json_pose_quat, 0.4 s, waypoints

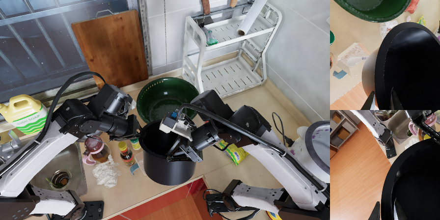R 90 -68 327, -19 78 -60, 87 -15 -47, 16. L 189 29 282, 13 -56 -82, -12 -83 55, 19. Camera -112 -47 875, 55 -2 -83, -5 -100 -1
{"right": {"position": [0.090, -0.068, 0.327], "rotation": [0.422, -0.742, -0.497, -0.156], "gripper": 0.016}, "left": {"position": [0.189, 0.029, 0.282], "rotation": [0.290, 0.953, -0.037, 0.078], "gripper": 0.019}}

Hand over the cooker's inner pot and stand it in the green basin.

{"right": {"position": [0.090, -0.071, 0.316], "rotation": [0.415, -0.748, -0.493, -0.156], "gripper": 0.000}, "left": {"position": [0.192, 0.032, 0.294], "rotation": [0.286, 0.953, -0.049, 0.089], "gripper": 0.000}}
